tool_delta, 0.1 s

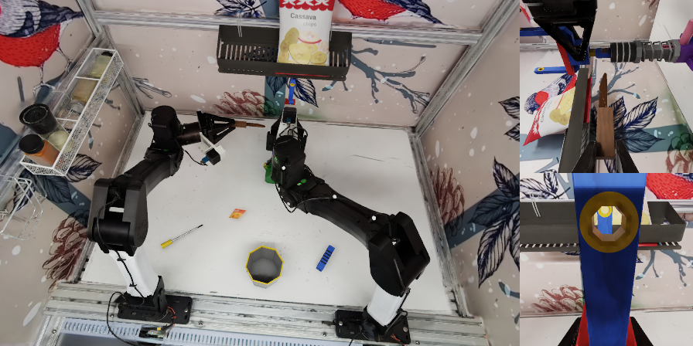R 87 614 554, 12 2 99, 99 0 -12, 32. L -76 652 569, 95 3 32, -3 100 0, 14. Camera 935, 1 85 53, 100 -1 0

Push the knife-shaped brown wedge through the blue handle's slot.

R487498502500500500468 L499502500500500500486
